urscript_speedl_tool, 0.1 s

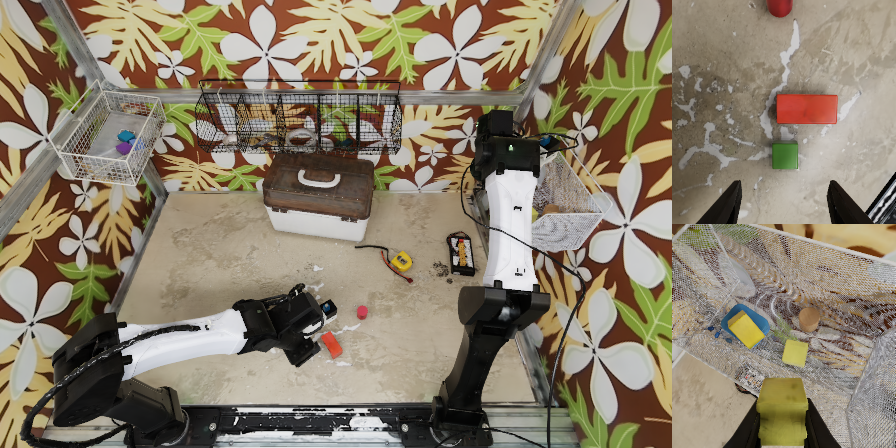R 396 534 509, 67 68 29, 43 -3 -90, 29. L -70 812 281, 30 93 22, 55 2 -84, 57. Camera 898, 0 78 62, 100 0 0

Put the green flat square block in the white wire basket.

speedl(in_tool([0.004, 0.007, 0.004, -0.03, 0.00, 0.01]), a=5) # right
rq_move(255) # right
speedl(in_tool([-0.008, 0.001, 0.023, 0.00, -0.03, 0.01]), a=5) # left
rq_move(102) # left
